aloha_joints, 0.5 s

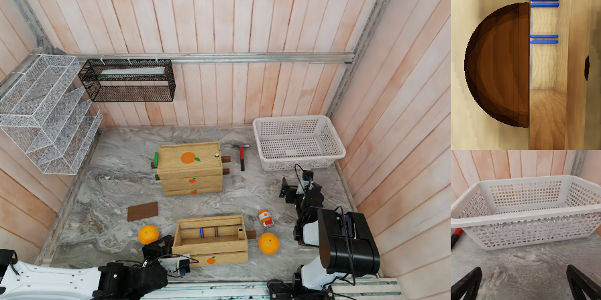R joints -8 89 13 63 -4 1, 366 -346 99, 97 -6 -24, -7 -100 -3, 94. L joints -85 52 10 -4 -54 37, 153 117 76, 83 -34 -44, -48 -4 -88, 24. Camera -119 -62 882, 63 -1 -77, -2 -100 0
[-1.481, 0.905, 0.180, -0.078, -0.939, 0.653, 0.25, -0.142, 1.558, 0.227, 1.093, -0.076, 0.012, 1.00]

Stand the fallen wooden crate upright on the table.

[-1.565, 0.956, 0.188, -0.130, -1.004, 0.525, 0.41, -0.142, 1.558, 0.227, 1.093, -0.076, 0.012, 1.00]
